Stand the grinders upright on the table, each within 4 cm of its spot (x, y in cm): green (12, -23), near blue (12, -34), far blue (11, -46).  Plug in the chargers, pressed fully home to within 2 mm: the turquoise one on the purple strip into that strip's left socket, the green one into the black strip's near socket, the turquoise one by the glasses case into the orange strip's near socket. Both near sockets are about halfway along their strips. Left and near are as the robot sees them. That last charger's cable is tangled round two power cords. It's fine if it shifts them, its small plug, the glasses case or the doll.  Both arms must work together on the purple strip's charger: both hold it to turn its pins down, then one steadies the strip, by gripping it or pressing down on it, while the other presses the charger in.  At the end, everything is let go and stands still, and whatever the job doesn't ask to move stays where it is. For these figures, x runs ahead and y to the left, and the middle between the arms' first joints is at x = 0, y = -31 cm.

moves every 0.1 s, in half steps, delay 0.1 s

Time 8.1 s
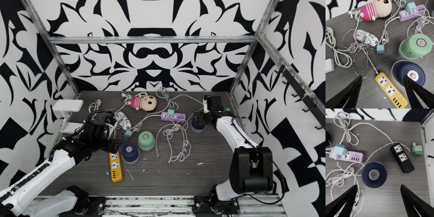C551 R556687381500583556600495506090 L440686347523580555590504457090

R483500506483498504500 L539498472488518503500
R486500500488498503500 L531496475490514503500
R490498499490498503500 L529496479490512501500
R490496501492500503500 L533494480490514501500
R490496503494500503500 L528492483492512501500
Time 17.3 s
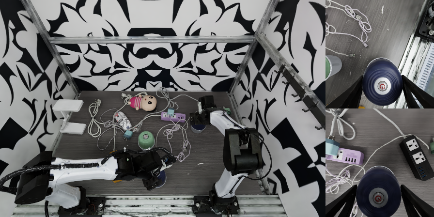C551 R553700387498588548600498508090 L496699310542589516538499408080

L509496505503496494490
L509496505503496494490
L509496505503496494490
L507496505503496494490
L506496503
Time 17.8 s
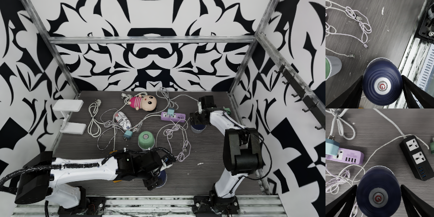C551 R553700387498588548600498508090 L497699310543589517539499408080

L504496502
L502496502
L502496502
hold
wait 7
R500500500500500500479 L502496500500500500514
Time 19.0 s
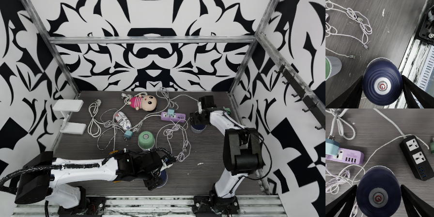C551 R553700387498588548600498508090 L497699310544588518540499408080

R500500500500500500479 L502496500500500500510
R500500500500500500488 L502498500500500500508
R500500500500500500488 L498500498
R500500502500500500488 L496500496
L496500496
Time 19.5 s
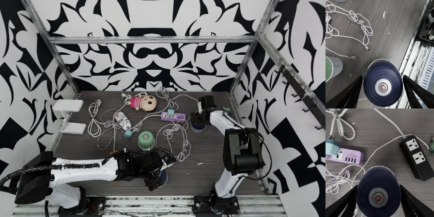C551 R553700386498588548600498508081 L498699311545587519541500409088

R500490500 L496494496
R500480502 L496488496
R500450500 L494470495
R500420502 L493454493
R496390498504498500490 L489434495
R492362501512496501490 L484422496
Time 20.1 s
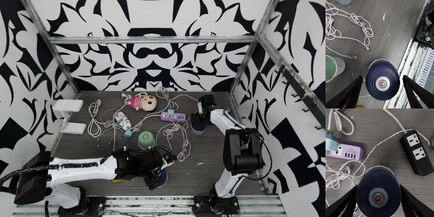C551 R553699383498591541600498508081 L498694311544587519541500409088

R482372482516488502490 L474432513498496504500
R474394461516482502490 L462450530497490506500
R477432459512484501490 L463476528495492507500
R474462449508482501490 L459488542495488507500
R472484442508480501490 L460492552495488506500
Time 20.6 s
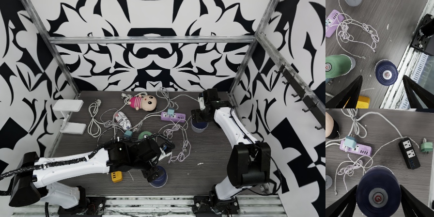C551 R550682376495590544599499515081 L496682316545587522546499411088

R469488434508476501490 L460490566498484504500
R476478461512482501490 L473492545498490502500
R476470467514482504490 L475498545498492502500
R472472467516482504490 L472504553498490504500
R466478448514478504490 L468508569498486504500
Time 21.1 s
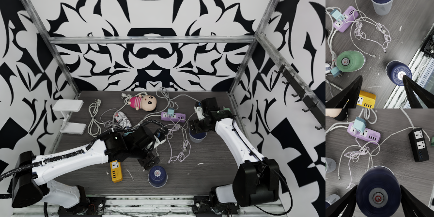C551 R546683361490591541596499526081 L489680328541587527556499417088

R472478465514482504490 L476510554498490504500
R474478465514482504490 L478518552496490504500
R472482461514482504490 L477522558496490502500
R466484444512478503490 L476522572498486500500
R474482463512484503490 L483518556498490500500
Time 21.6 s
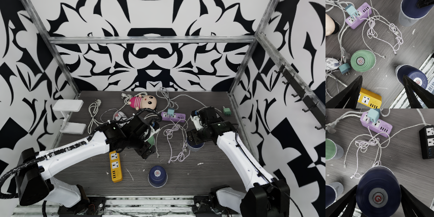C551 R541684348484590540592499539081 L483682341536588531565499424088

R474482463510484503490 L490514549500492498500
R473484459510482503490 L492512549500492498500
R466488442510478503490 L487516557500490498500
R476486461510486503490 L491514545500494498500
R478486461508488503490 L494510532500498498500
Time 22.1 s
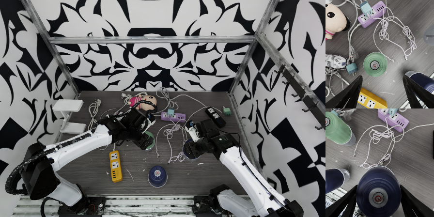C551 R536684334478590539586499552081 L478684352533588534573500432088

R475488459508488503490 L502506520500500498500
R468488444507484505490 L501508522
R478488463507492505490 L504508517
R480492463506496505490 L503508512
R476498461506496503490 L503506506
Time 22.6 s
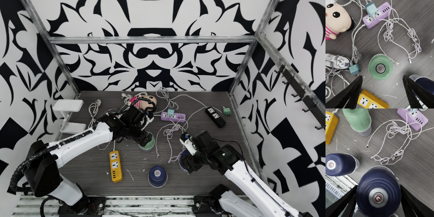C551 R531684321472589535577499564081 L477685355532588535575500433088

R474498461508496503490 L506506505
R478506463507500505490 L506506505
R483516474507508505490 L504504504
R484528484507510505490 L502504502
R483528494509514507490 L502500502
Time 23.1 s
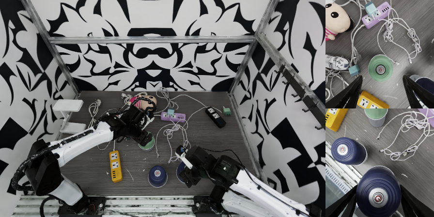C551 R527689308469590530569499572081 L477686356533588535574499433088

R484510512511518509490
R479500522513516512490
R475496527515516514490
R473494527515512514490
R475496525513510514490
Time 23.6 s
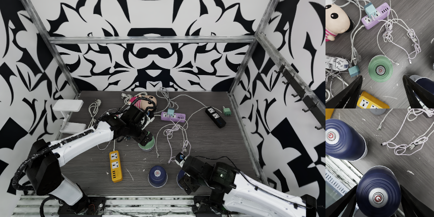C551 R528696304473591530570498571081 L478686356533588534573499432088

R477494528513510514490
R476488530513510514490
R477488528513510512490
R477488528513508512490
R477492528513508512490
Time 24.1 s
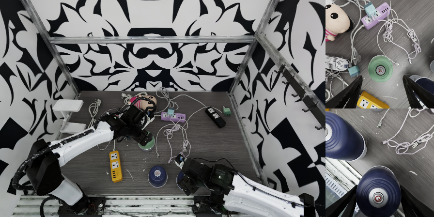C551 R528699304472591530571498570081 L478686356533588534573499432088

R479494528513508512490
R479496526513508512490
R483496524511508509490
R485498522509508507490
R488494521507508505490
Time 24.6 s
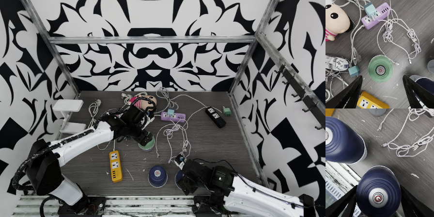C551 R527700305469589533572499570081 L478686356533588534573499432088

R488494521507508505490
R490494519507508505490
R490494519507506505490
R490494519508506503490
R492494517506506503490
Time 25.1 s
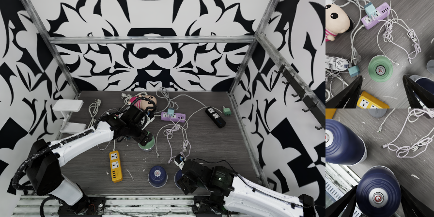C551 R526701305468589534572499569081 L478686356533588534573499432088

R492494513506506503490
R495494509504504502490
R497494506
R498494504
R498494504
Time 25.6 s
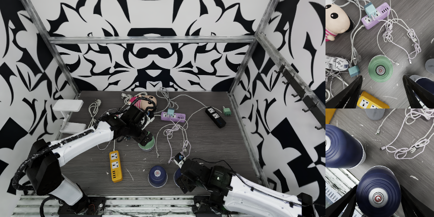C551 R525701307469588536574498568081 L478686356533588534573499432088

R496494502
R496494502
R496494502
R496494502
R496494502
R496494502
R498494502
R496496500
R498496500
R498496500
R498496502
hold
R498496500
R498496500 L500508502
R498496500 L500516504500498500500
L501532508
L503546512
L503556510
L501556506
L504540504
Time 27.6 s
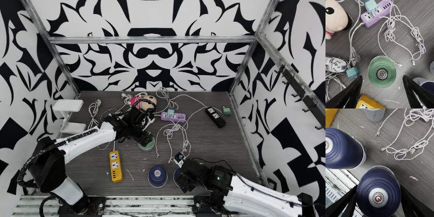C551 R525700307468587537574498568081 L478692357532588534574499433088

L504530504
L504526504
L502530502
L500532500
L500528500
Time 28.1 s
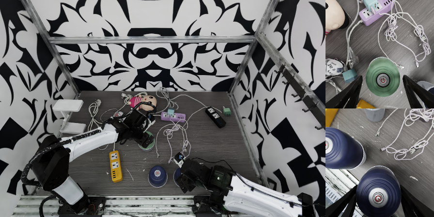C551 R525700307468587537574498568081 L478696358533588535574499433088

L500528500
L500528500
L498524498
L498520496
L498514496
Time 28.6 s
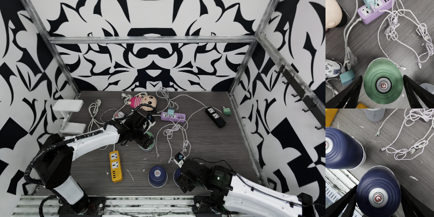C551 R525700307468587537574498568081 L478699359533588535574499433088

L496514496
L496514496
L497514494
L496510496
L498506498
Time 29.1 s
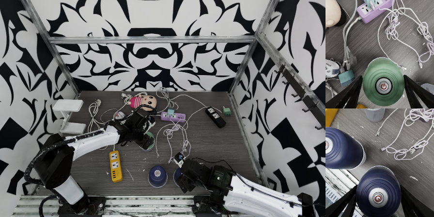C551 R525700307468587537574498568081 L478700358533588535574499433088

hold
hold
hold
hold
hold
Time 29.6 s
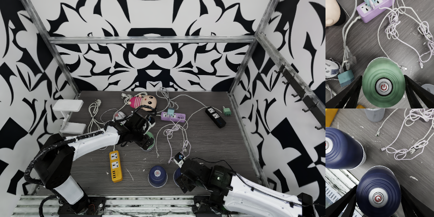C551 R525700307468587537574498568081 L478701358533588535574499433088

R500500500500500500514 L500500500500498500479
R500500500500500500510 L500500500500498500479
R500500500500500500508 L500500500500498502487
R509514495 L500500500500498500488
R517522492495500491500 L500498500500498500488
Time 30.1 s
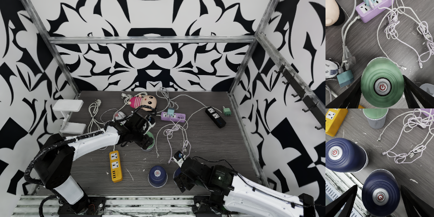C551 R523697308465585539574500567089 L478701358533588534574498433081

R517522492495500491500 L498500502
R517516492495500491500 L498490502
R515508490495500491500 L498480502
R513484491497500494500 L500450500
R511462491497500494500 L500420500
R508434497 L501392494
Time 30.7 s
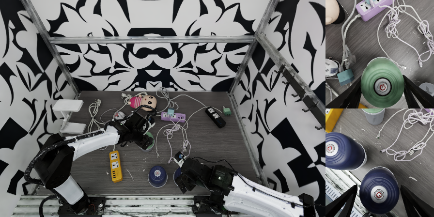C551 R525697307467587538574499567089 L477701357531589532575498433081

R510422499 L507364495509504495490
R520436516498506496500 L501372470511508491490
R529452531497510494500 L496386443513512489490
R527478527495508493500 L496414445511514489490
R520488535495504493500 L495444435509516491490
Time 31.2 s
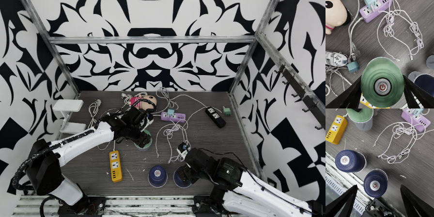C551 R527683312469585542579499562089 L475687352530590531574499432081

R517494546494504497500 L492470431507516493490
R517490564496510500500 L492480416507518493490
R512486574498508502500 L492472414507520491490
R505482581502506504500 L495464421512518487490
R502482587503508506500 L497464425512518487490
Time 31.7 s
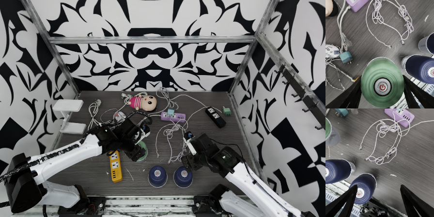C551 R534684324480589541587496550089 L471687335531591526567499425081

R495482562505502507500 L502466450510512487490
R488486565507502507500 L501474454509510489490
R488486573507506509500 L501480456509508489490
R488488589505512507500 L500484444509510489490
R481494596505516507495 L502488450508508487490
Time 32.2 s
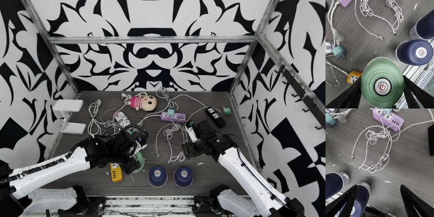C551 R536684337484590542591496542089 L468688322533591524560499420081

R471494597507516507495 L504492464508504487490
R468498599509518507500 L505498472508502487490
R468500601509522507494 L510500483510502487490
R468502601509524505494 L515496490510500485490
R466502601509526505500 L521494496510500483490
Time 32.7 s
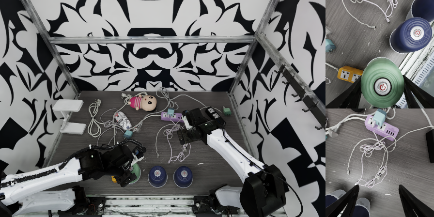C551 R531687354488590542594497533081 L465694312533592522556499417081

R475498574507520505500 L524484505512498481490
R474500571507520505495 L525482507512500481490
R471502575506520505495 L525480509512500481490
R463508590506522505500 L525484507510500481490
R472508567506516503500 L525480507510500483490
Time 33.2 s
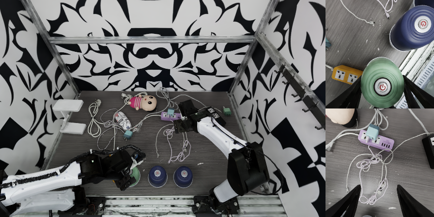C551 R527690370493589545598497521075 L464698310533592523557500418081

R472508565504518502495 L525480509510500483490
R472508569504520502495 L527478511510500483490
R464512586504522502500 L527482513510502483490
R475514560502516502500 L525478511510502483490
R475516558500518500494 L527480511510502483490
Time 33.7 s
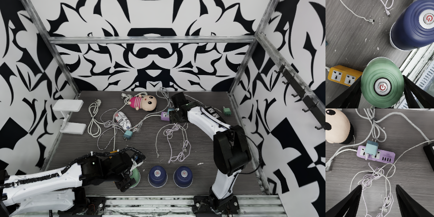C551 R521692384497588547599497510070 L464700309533592523557500418081

R475516564500520500494 L525482511510502485490
R469520579502522500500 L523488511510502485490
R472532571498522500500 L521490508508502487490
R477536556496522500500 L519494508507502489490
R481532546494520497500 L515496506505502491490
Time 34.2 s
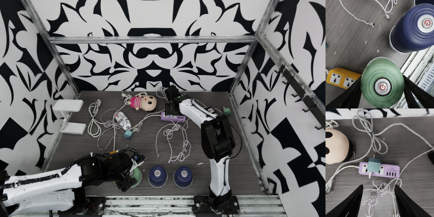C551 R516695399502587549600499499065 L465701310536590525558499418081

R486528533494516497500 L513496506505502493490
R489528523494514497500 L512498503505502494490
R492528515494512497500 L510498503503502494490
R493528511494510497500 L510498501
R493528509496508498500 L508498501
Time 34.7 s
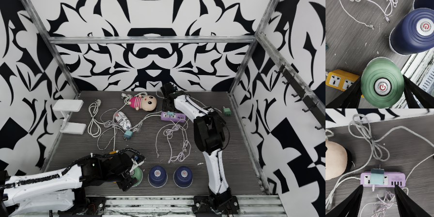C551 R513699407506587549600499491065 L466701311538589526558499418081

R493526507496508498500 L508500501
R493524507496508498500 L506500501
R491522509496506498500 L506498501
R493524509496506498500 L506498499
R493524505496506496500 L504498498
